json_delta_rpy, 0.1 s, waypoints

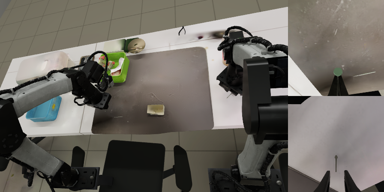R 311 -321 31, -1 0 -100, -73 -68 1, 25. L 289 196 39, -1 0 -100, -32 -95 0, 1. Camera -27 -189 717, 44 27 -86, 4 -96 -28

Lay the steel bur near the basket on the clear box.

{"right": {"position": {"x": -0.1, "y": -0.3, "z": 0.2}, "rotation": {"roll": 0.0, "pitch": 0.0, "yaw": 0.7}, "grip": 0.26}, "left": {"position": {"x": -1.8, "y": -0.4, "z": 1.7}, "rotation": {"roll": -0.3, "pitch": 0.7, "yaw": -0.2}, "grip": 0.00}}
